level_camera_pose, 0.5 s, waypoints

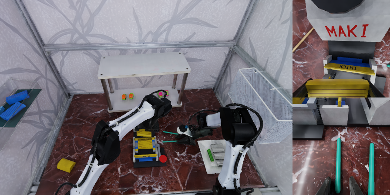R 185 815 442, -83 55 -4, -4 0 100, 26. L -13 704 443, -25 95 17, 97 24 6, 76. Camera 828, 0 72 70, 100 0 0
R546704360417555496496500600026 L497676361475595517597524506076

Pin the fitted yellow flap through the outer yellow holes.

R546705360417555496495500600026 L497676361476595517597524506065
